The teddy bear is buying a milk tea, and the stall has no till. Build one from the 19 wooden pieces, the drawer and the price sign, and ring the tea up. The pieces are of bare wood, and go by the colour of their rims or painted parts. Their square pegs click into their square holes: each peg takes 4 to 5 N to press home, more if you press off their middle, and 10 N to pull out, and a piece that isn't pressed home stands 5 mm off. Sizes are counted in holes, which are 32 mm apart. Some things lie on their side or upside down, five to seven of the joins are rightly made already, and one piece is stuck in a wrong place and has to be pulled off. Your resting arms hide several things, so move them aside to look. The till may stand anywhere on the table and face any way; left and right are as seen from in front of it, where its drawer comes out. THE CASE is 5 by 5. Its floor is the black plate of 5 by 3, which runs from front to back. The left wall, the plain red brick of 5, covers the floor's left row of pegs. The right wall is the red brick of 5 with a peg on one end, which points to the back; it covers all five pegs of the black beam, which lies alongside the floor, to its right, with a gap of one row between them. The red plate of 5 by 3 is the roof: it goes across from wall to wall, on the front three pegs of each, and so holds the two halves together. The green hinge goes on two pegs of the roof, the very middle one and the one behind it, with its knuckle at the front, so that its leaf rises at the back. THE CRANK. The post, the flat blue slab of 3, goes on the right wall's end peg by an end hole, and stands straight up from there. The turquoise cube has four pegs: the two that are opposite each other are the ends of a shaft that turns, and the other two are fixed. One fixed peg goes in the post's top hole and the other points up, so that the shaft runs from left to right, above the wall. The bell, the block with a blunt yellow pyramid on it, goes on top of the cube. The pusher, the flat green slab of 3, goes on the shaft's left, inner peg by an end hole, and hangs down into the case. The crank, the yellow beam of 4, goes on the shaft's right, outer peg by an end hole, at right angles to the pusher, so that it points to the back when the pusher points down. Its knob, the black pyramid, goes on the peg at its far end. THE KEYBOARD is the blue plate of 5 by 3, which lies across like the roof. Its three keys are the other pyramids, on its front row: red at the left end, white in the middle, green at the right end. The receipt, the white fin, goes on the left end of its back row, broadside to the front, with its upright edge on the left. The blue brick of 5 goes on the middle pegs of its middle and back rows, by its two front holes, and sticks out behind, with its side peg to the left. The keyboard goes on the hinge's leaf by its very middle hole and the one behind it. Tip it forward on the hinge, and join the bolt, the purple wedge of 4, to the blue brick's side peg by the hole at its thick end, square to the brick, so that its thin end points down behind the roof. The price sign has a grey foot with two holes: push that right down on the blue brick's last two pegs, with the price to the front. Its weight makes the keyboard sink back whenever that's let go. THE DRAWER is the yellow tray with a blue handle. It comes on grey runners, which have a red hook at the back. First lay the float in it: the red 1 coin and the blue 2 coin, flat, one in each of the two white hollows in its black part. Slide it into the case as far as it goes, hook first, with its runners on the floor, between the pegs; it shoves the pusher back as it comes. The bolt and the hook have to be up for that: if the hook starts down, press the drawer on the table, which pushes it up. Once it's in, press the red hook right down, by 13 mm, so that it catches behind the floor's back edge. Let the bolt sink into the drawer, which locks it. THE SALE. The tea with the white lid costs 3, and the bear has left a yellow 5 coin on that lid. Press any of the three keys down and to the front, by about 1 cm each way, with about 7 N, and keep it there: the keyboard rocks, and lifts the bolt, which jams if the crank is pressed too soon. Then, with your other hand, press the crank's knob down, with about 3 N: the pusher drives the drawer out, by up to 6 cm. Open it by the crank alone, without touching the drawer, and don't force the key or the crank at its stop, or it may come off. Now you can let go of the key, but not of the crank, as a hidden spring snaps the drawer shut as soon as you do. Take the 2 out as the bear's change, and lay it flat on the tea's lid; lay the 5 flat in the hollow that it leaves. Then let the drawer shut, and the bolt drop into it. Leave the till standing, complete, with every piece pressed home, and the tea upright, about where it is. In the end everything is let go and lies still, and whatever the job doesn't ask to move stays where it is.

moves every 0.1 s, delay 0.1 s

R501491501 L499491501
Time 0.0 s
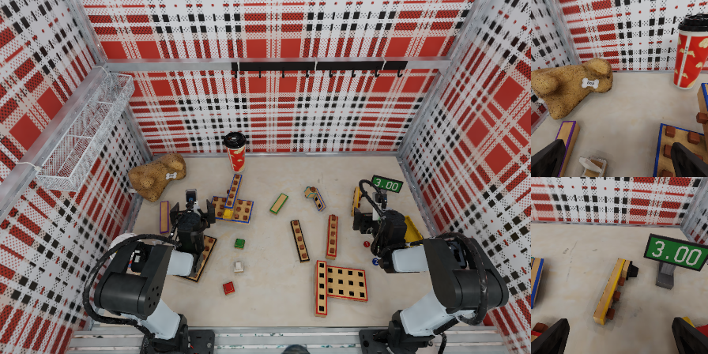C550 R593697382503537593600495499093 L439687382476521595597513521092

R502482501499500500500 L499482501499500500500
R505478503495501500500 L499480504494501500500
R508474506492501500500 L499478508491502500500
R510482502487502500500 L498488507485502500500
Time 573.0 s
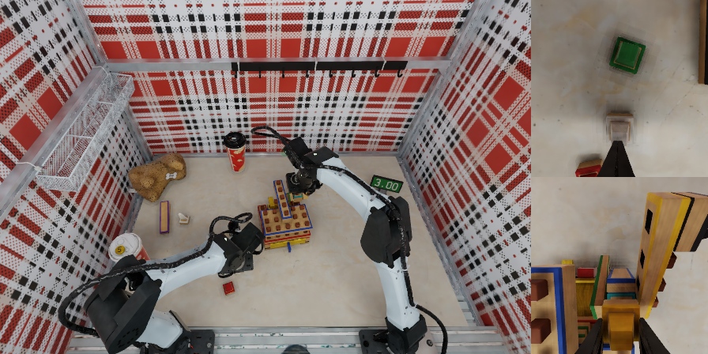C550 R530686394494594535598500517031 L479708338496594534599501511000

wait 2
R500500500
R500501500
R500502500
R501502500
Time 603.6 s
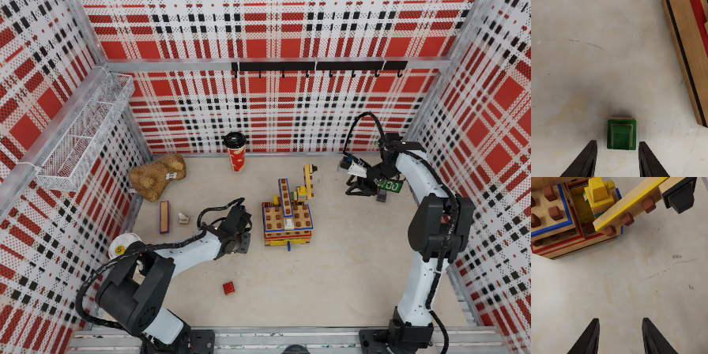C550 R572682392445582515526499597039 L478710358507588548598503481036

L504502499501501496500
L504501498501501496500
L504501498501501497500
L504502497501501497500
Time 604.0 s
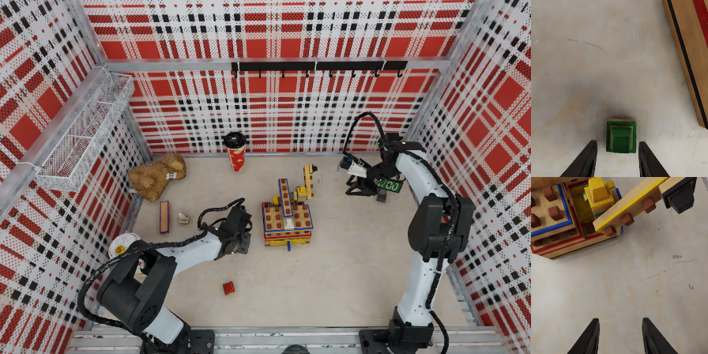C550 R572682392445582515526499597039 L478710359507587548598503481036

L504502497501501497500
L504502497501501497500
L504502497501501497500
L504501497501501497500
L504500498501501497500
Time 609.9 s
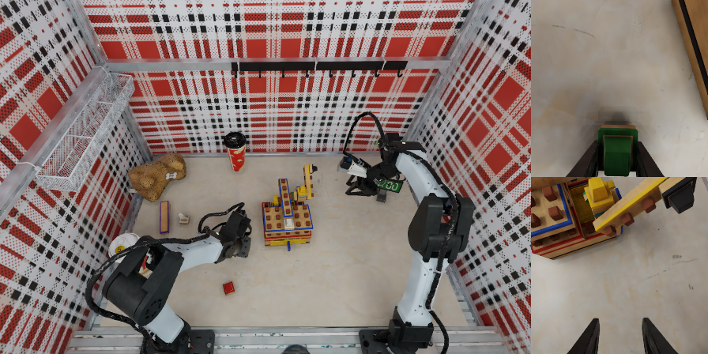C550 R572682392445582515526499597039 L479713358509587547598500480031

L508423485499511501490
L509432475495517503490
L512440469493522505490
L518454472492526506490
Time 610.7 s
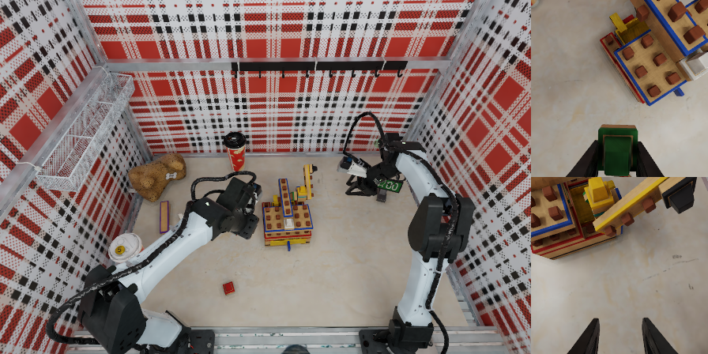C550 R572682392445582515526499597039 L490676355524587542585502448031

L536485492497531502490
L538485494498531500490
L540485495499531499490
L541486495500531499490
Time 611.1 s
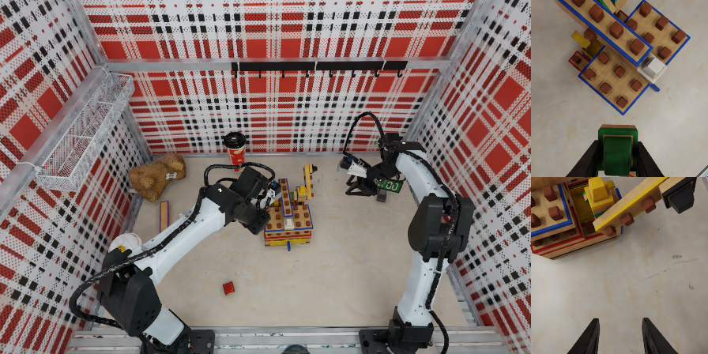C550 R572682392445582515526499597039 L501673356532589532567502426031

L543487495501531498490
L546489496501531497490
L547491497501531497490
L534492495500523497490
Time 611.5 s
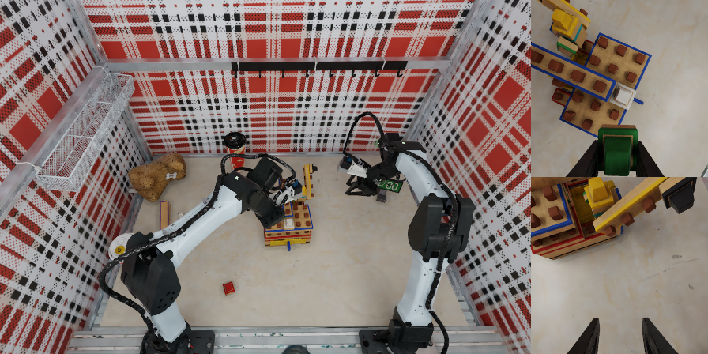C550 R572682392445582515526499597039 L514671358541589522544502410031

L533496497500521497490
L534498499500519497490
L541499503501519496490
L538508502500517496490
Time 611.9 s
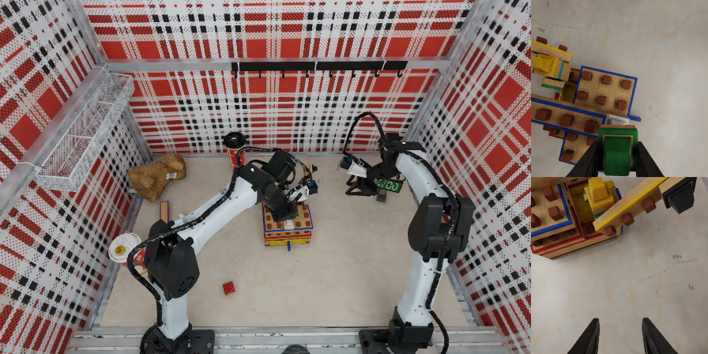C550 R572682392445582515526499597039 L524672362546588515526503404031

L531512498499514497490
L525511498500511497490
L523505500501510496490
L521499500502508495490
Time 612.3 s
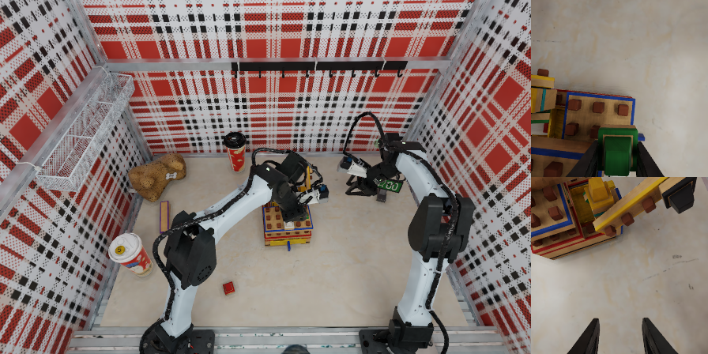C550 R572682392445582515526499597039 L532680363546588508515502401031

L517498499502506495490
L513499497501504495490
L511501496500504496490
L508505494499503497490
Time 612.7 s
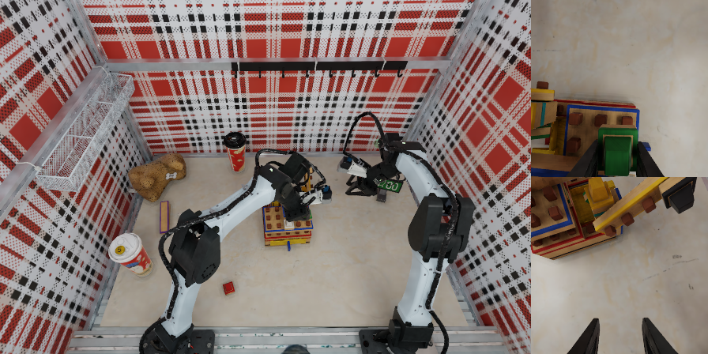C550 R572682392445582515526499597039 L534680365548587509512504401031

L506507494499503498490
L506509493498503498490
L506505494499503498490
L506502495499503497490
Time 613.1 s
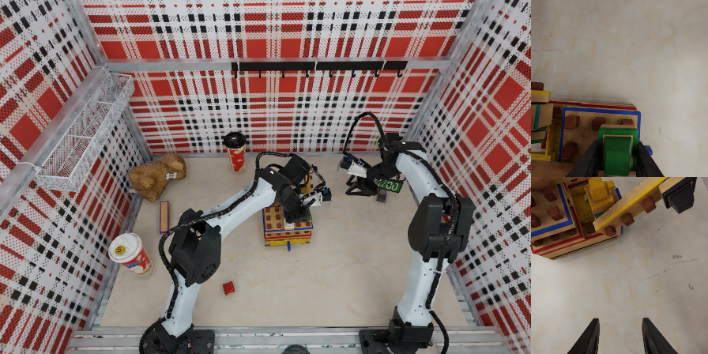C550 R572682392445582515526499597039 L535683365549587509512504401031

L506500494499503497490
L506499494499503498490
L506498493498503498490
L505498494498502498490
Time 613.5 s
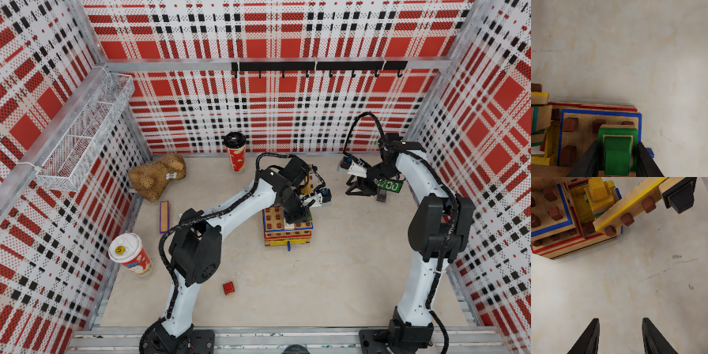C550 R572682392445582515526499597039 L535684365549587509511504401031

L505498494498502498490
L505498493498502498490
L505498493498502498490
L505498493498502498490
L505498494498502498490
L505498494498502498490
L504498494
L504498495
L504498495
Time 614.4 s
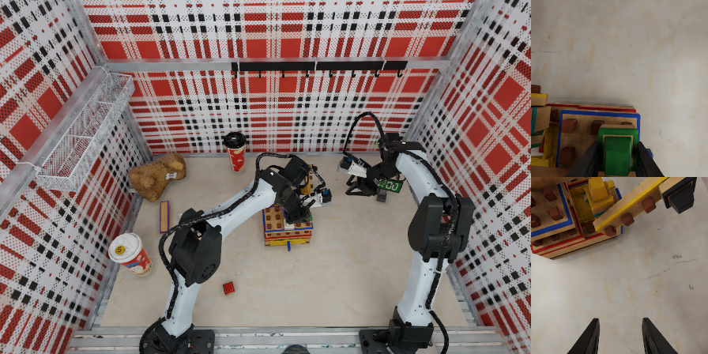C550 R572682392445582515526499597039 L535684365550586508511503401031

L504498495
L504498495
L504498495
L503498496
L503499497
L501499498
hold
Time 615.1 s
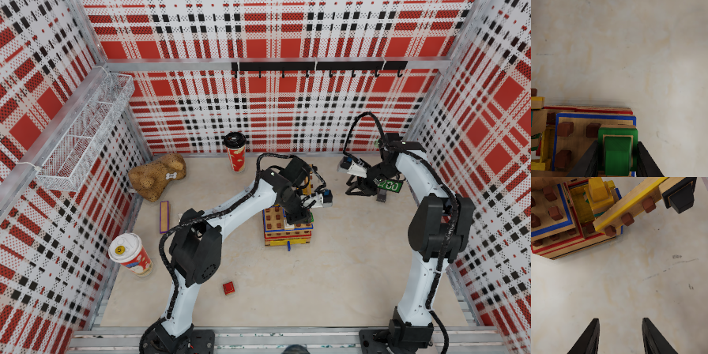C550 R572682392445582515526499597039 L536684364551586507510502401031

hold
L501500499
hold
L501502499500501501490
L501504499499501502490
L502506499
L502507499498501502490
L501504499
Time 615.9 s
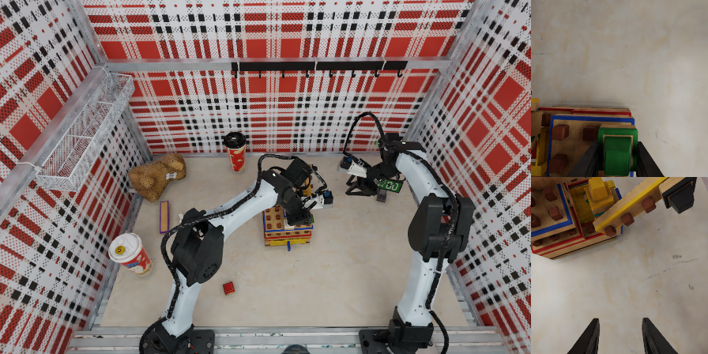C550 R572682392445582515526499597039 L537686363550587505509501400031

L501502499499501502490
hold
L501500500
hold
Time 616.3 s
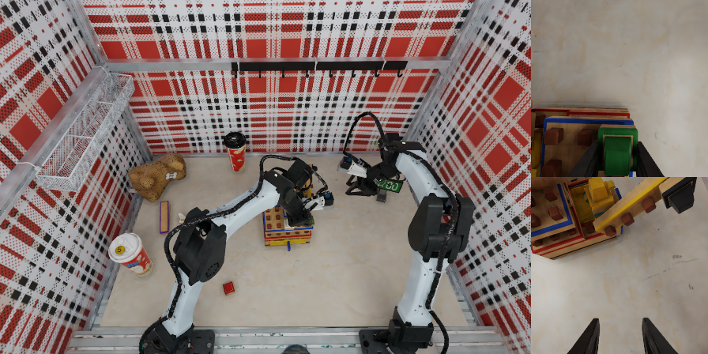C550 R572682392445582515526499597039 L537687363549587504509500400031

hold
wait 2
L500500500
L500501500
L500502500
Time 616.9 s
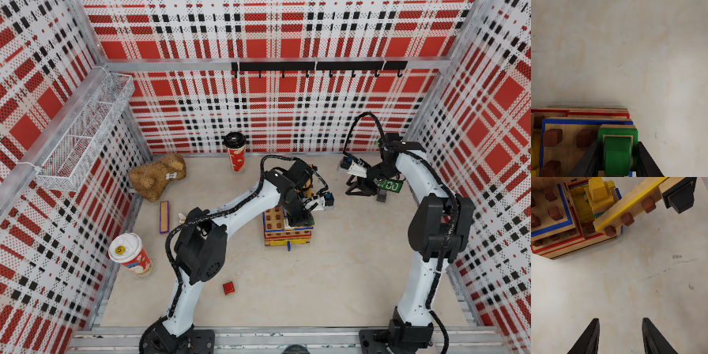C550 R572682392445582515526499597039 L537687363548587504508500400031

L500503500500500501490
L499504501
L498505501
L499505500
L500506499499500502490
L500506500
L500507501
L500507501
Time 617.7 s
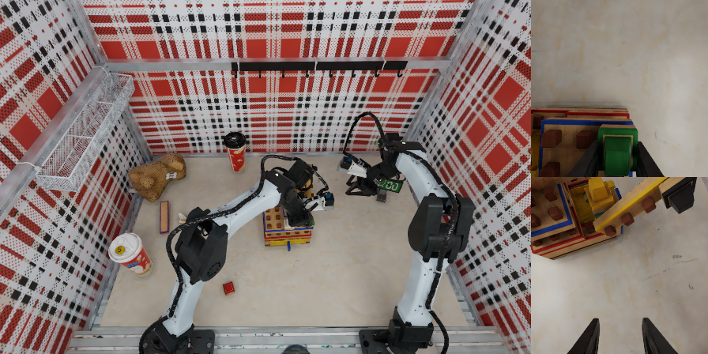C550 R572682392445582515526499597039 L537687363548588503508499400031

L500507501
L500507501
L500507501
L500507501
L500507500
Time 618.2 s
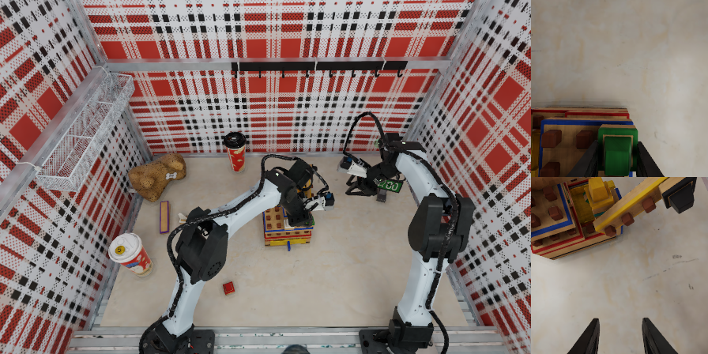C550 R572682392445582515526499597039 L537687363548588503508499400031

L500506500
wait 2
L499502500
L499505500
L498507500500499501490
L496510500
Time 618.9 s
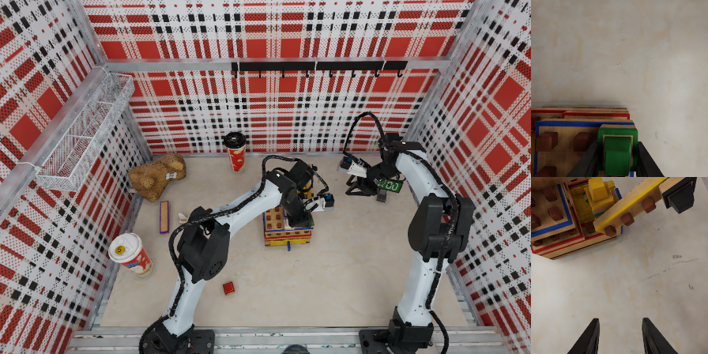C550 R572682392445582515526499597039 L537689363547588503508499400031

L495512500500499503490
L494512500499499503490
L493513500499498504490
L500500500500500500490
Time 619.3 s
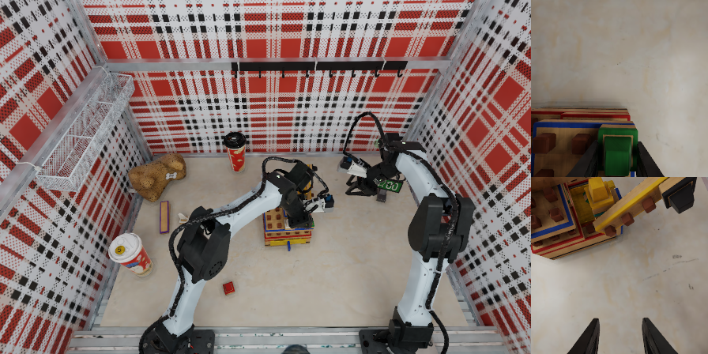C550 R572682392445582515526499597039 L537690363547588503508499400031

hold
L499499500
hold
L499500500
L500500500
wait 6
L502494501502500499490
L505488502503500498490
L506484503504500497490
L507480504505500496490
L507480504504500496490
L507481504504500495490
L507481504504500495490
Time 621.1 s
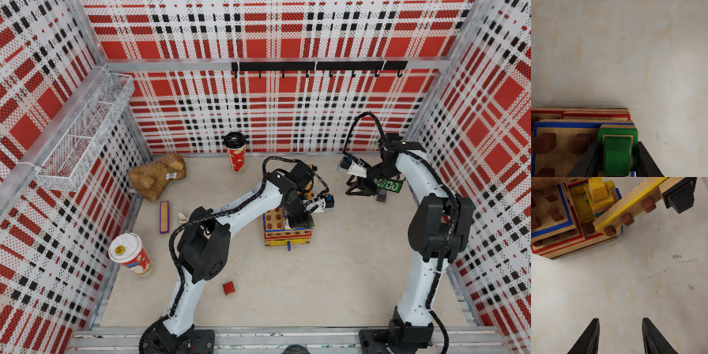C550 R572682392445582515526499597039 L537690363546589503508499400030

L507481504504500495490
L507481504504500495490
L507481504504500495490
L507481504504500495490
L507481504504500495490
L507481504504500495490
L507482504504500495490
L506483504504501496490
L506484503504501496490
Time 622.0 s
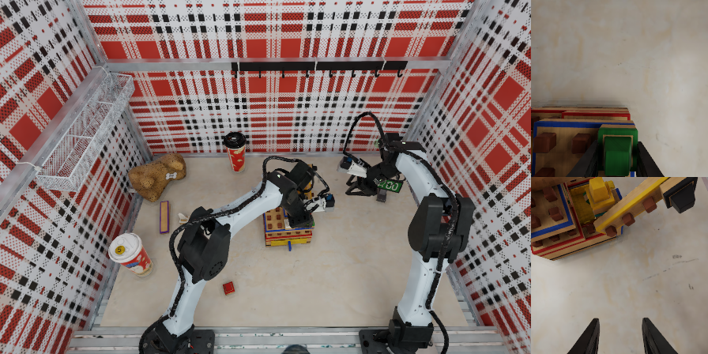C550 R572682392445582515526499597039 L537690363547588503509499400031

L506484503504501496490
L505484503504501496490
L505485503504501496490
L503493501502501498514
L500501499500500500507
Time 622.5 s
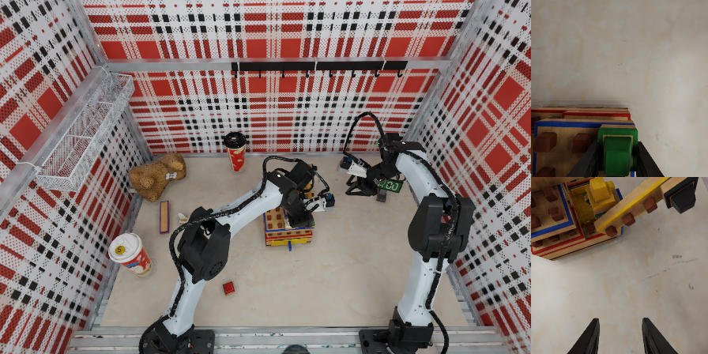C550 R572682392445582515526499597039 L538689363547588504509499400032

L496493500
L488488501498499502500
L478475498497498503500
L472465493496498504500
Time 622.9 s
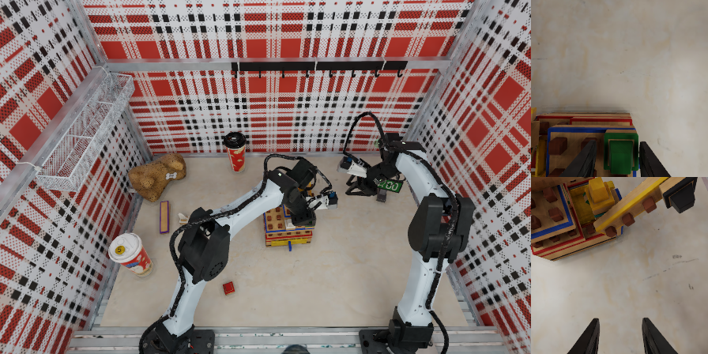C550 R572682392445582515526499597039 L540683364550586506508503400038

L458471485495497507500
L450475478494496508500
L446482474494495509500
L444495471493495511500
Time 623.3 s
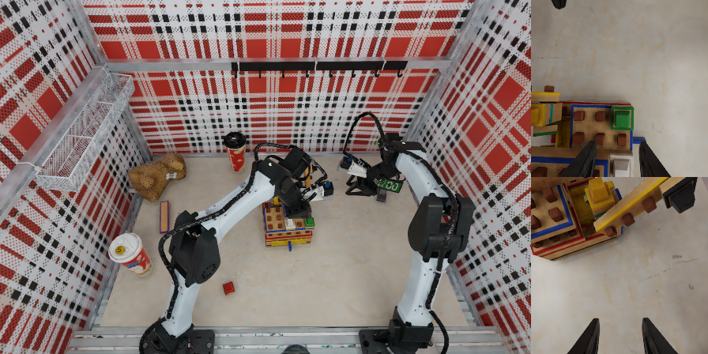C550 R572682392445582515526499597039 L532671362550586508511503401038

L443508470493494513500
L442515471493493514500
L443519471493493514500
L444520472494492513500
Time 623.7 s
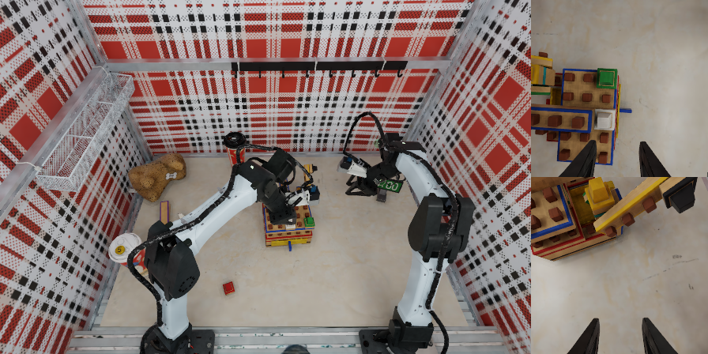C550 R572682392445582515526499597039 L521669355544589508514501401038

L445521471494492513500
L447525471495492512500
L449527472495492512500
L450529472495492512500
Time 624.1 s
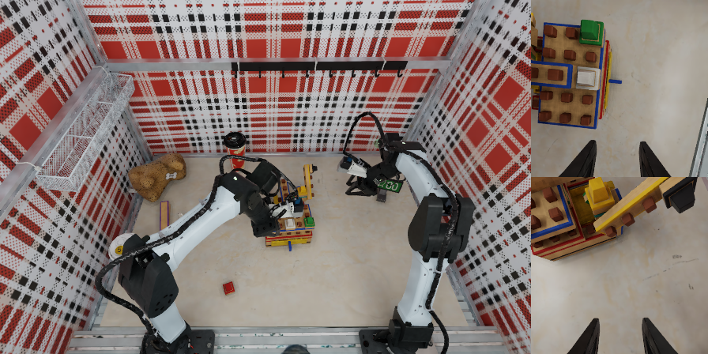C550 R572682392445582515526499597039 L506674345536593507519500402038

L453531474496492511500
L455533474496492510500
L456534474496493510500
L457535475496493510500
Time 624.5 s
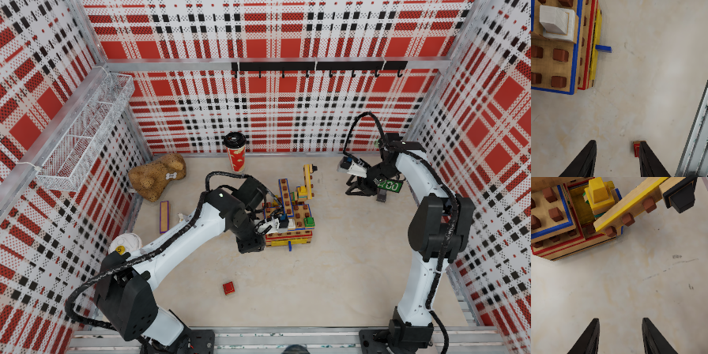C550 R572682392445582515526499597039 L495680337530595507523500403038

L458536474496493509500
L458538474496493509500
L460539473496493509500
L462540474497493509500
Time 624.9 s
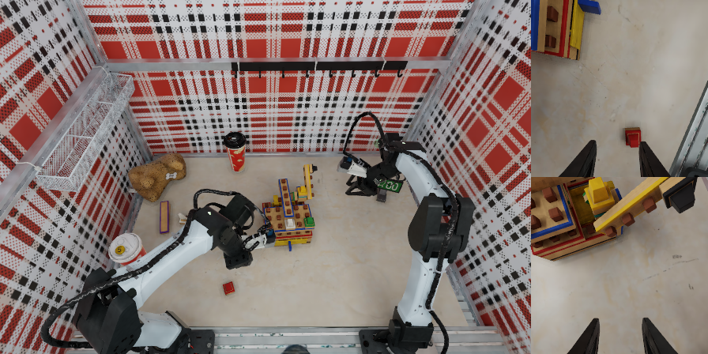C550 R572682392445582515526499597039 L486689330526596507527500404038

L463540474497493509500
L470531481497494508500
L474529484497495508500
L477529486497495507500
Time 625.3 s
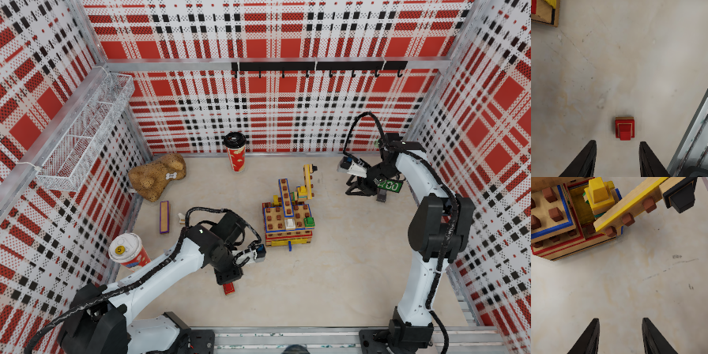C550 R572682392445582515526499597039 L480696325523597508529501404038

L475532484496495507500
L475529484496495507500
L478524487496496506500
L482522488496496506500
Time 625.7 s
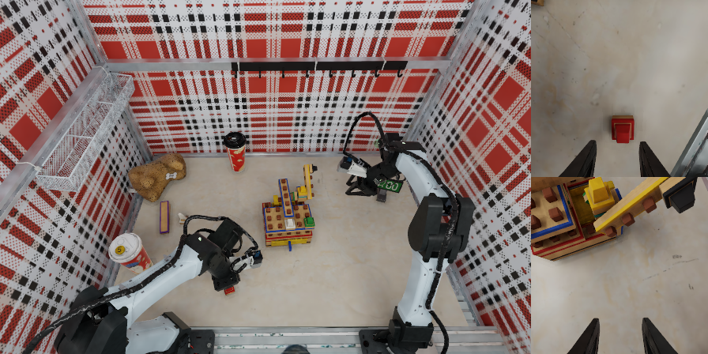C550 R572682392445582515526499597039 L477703322521597508531501405038

L483521489496497506500
L484522489496497506500
L484523488495497506500
L484523488495497506500
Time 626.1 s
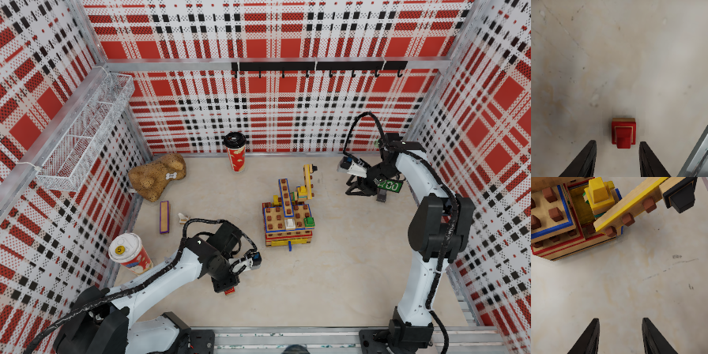C550 R572682392445582515526499597039 L477705323522597510532502405038

L483523488495497507500
L483521487494497507500
L483518487494497507500
L483516487494497507500
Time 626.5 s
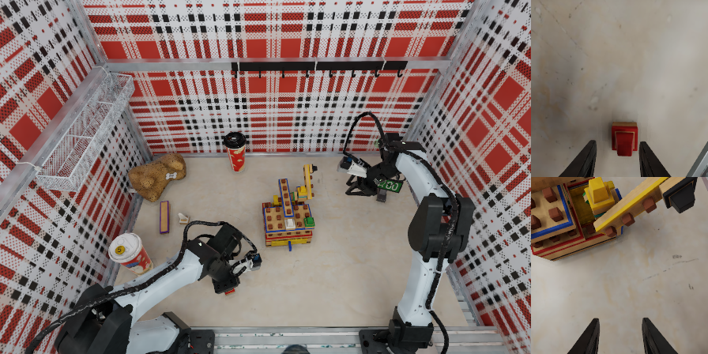C550 R572682392445582515526499597039 L477707323522597510532503405038

L483516486494497507500
L483516486494497507500
L482516485494497507500
L482516485493497507500
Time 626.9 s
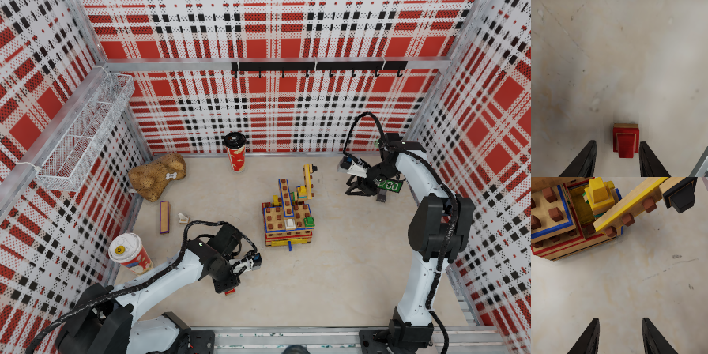C550 R572682392445582515526499597039 L477707323522597511532503405038

L482516485493497507500
L482515485493497507500
L482515485493497507500
L482515485493497507500
L482515485493497507500
L482515485493497507500
L484513486494498507500
L489509490496499505500
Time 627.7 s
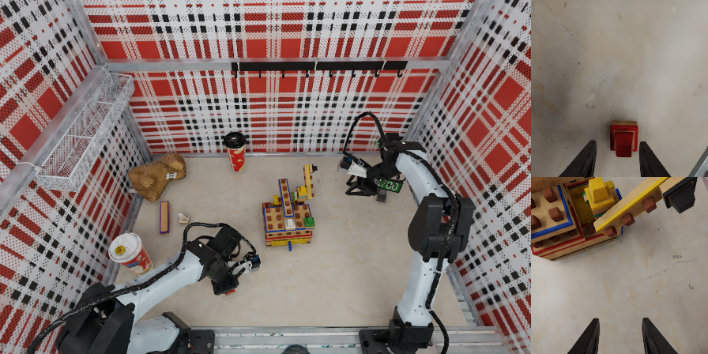C550 R572682392445582515526499597039 L475709322519598509533502406038

L494504494498499503500
L496503496
L497502497
L497502497
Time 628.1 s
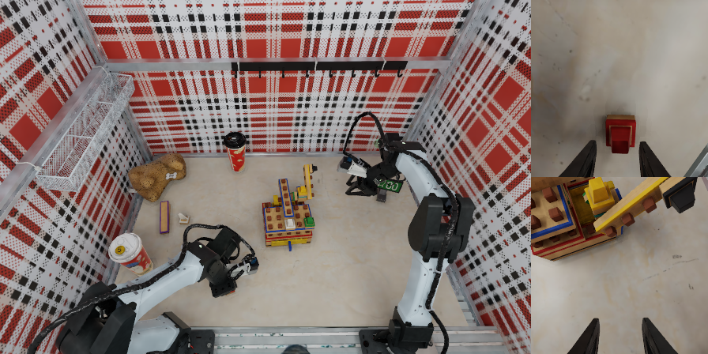C550 R572682392445582515526499597039 L474710321517598507534501406038

L497502497
L497502497
L498502497
L498502497
L498502497
L498502497
L497504497499500501512
L497506497499500501512
L498508498499500501507
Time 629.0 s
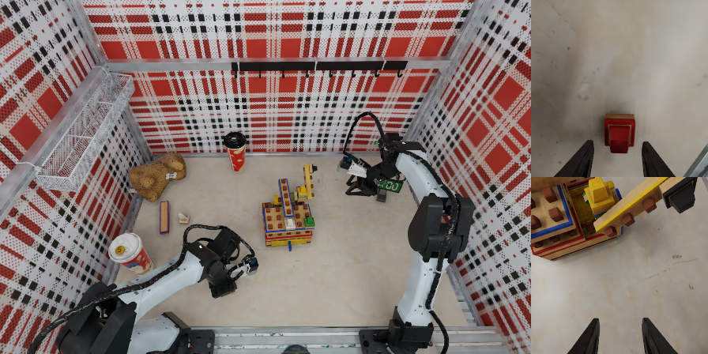C550 R572682392445582515526499597039 L473711320516598506534501406045

L499510500
L501510502
L501510503
L502507504
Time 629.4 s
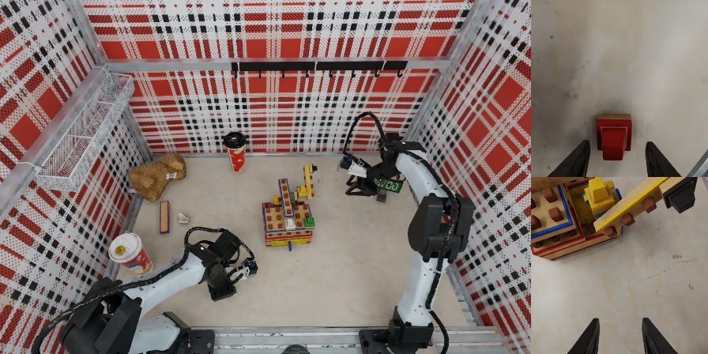C550 R572682392445582515526499597039 L472714319514599504534499406049

L502506504
L502506504
L502507503
L501507503
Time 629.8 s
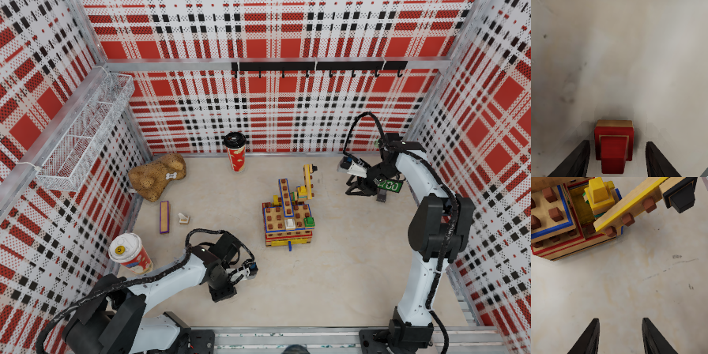C550 R572682392445582515526499597039 L472717319515599504534499406049

L502504503
L502501504
L502500503
L501500503
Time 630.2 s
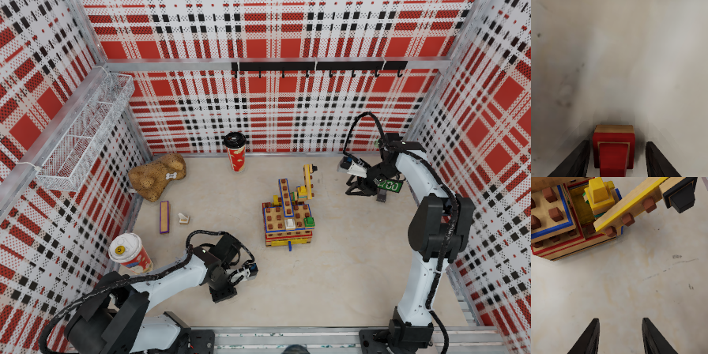C550 R572682392445582515526499597039 L473718319515599505534499406049

L501500502
L501500502
hold
hold
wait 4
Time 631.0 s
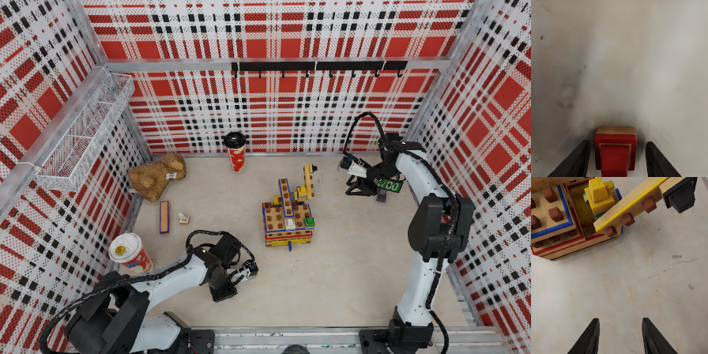C550 R572682392445582515526499597039 L473718319515599505534500406049

hold
hold
hold
L500500500500500500469
L500500500500500500469
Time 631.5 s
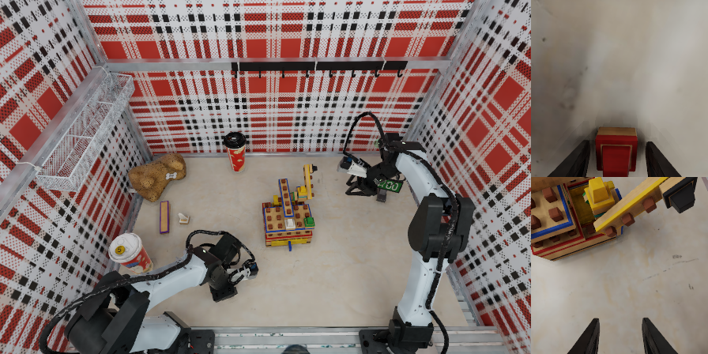C550 R572682392445582515526499597039 L473718320515599506534500406042

L499500500500500500483
L499500499500500500488
L499500499499500500488
L500500499500500500488
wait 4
L500491500
L501482501
L506467507
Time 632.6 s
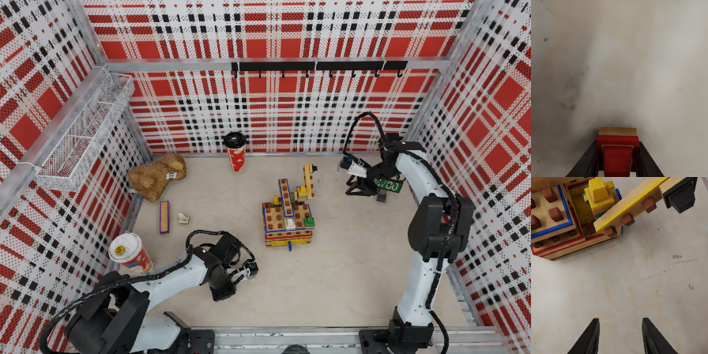C550 R572682392445582515526499597039 L473717319515599505534500406031

L511454513501502499490
L518447522501504499490
L521446526499505500490
L524450528497507501490
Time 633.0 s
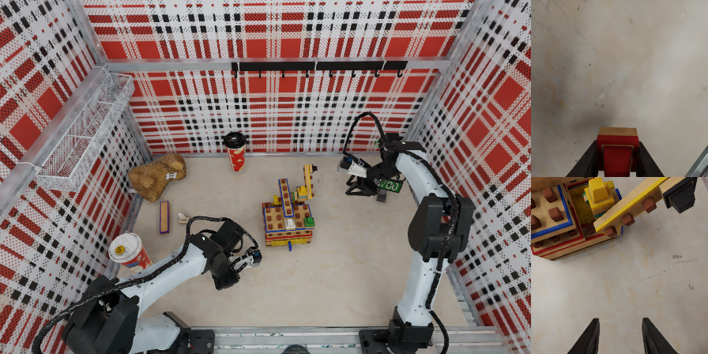C550 R572682392445582515526499597039 L477704326517598509534503406031

L526455528496508502490
L528459529496509501490
L530461529496510501490
L528468526496510501490
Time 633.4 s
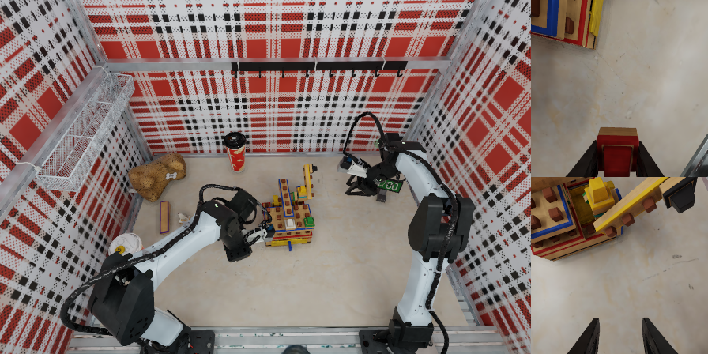C550 R572682392445582515526499597039 L487690340517598509529503404031

L527473522496510500490
L521480514496509500490
L522482514496509500490
L524483516496509500490
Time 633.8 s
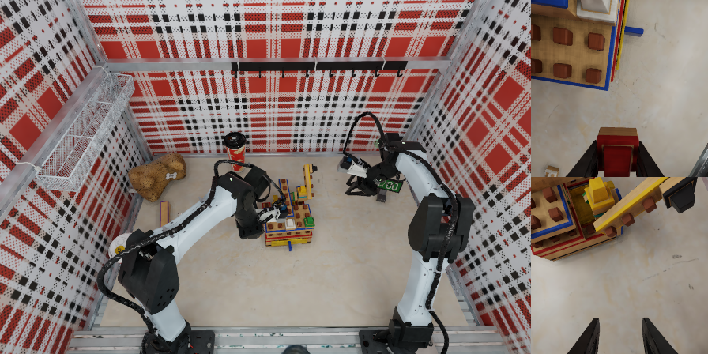C550 R572682392445582515526499597039 L495682351517598507522503403031

L523486515497508499490
L521494512497508499490
L517500507496508500490
L517501507497507499490
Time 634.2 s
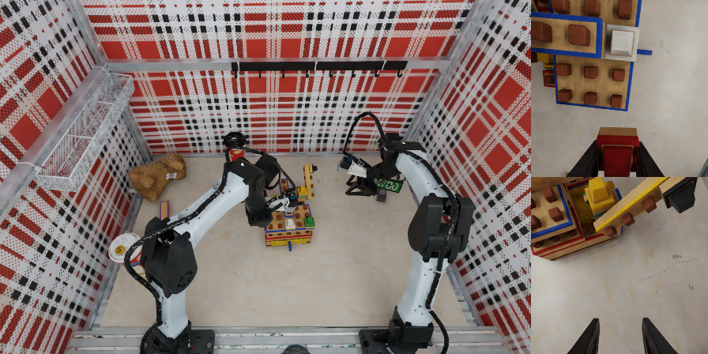C550 R572682392445582515526499597039 L501679358517598506517503402031

L516502506497506499490
L511500502497505499490
L509501499498504498490
L506503496498504498490
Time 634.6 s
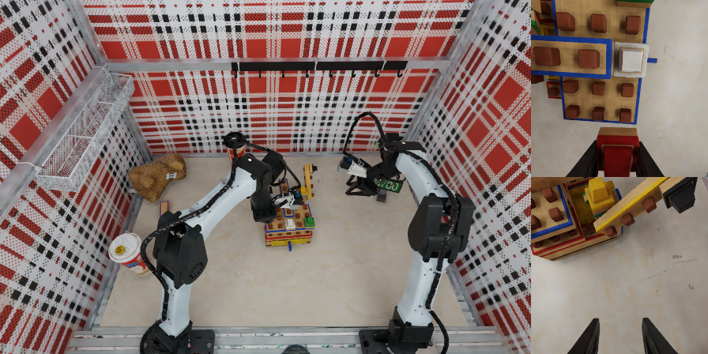C550 R572682392445582515526499597039 L505680362516599504514502401031

L505506495498503498490
L505509495498503498490
L505509496499503498490
L506506498499503497490
